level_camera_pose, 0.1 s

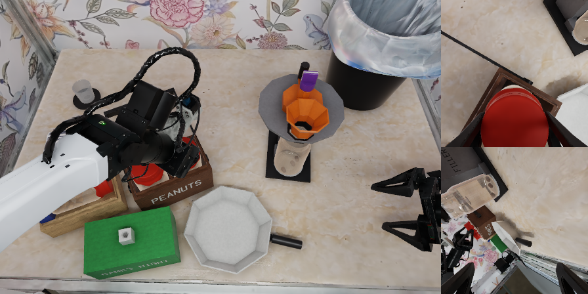R 306 589 206, -73 62 29, 35 70 -62, 92. L -95 577 331, 31 86 42, 81 0 -59, 67. Camera 710, -2 86 51, 100 2 0
R577647301427562529535570438092 L476644333531586542581500441067

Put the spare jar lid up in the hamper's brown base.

R576647301427562529535570438093 L476645333530586541581500442055
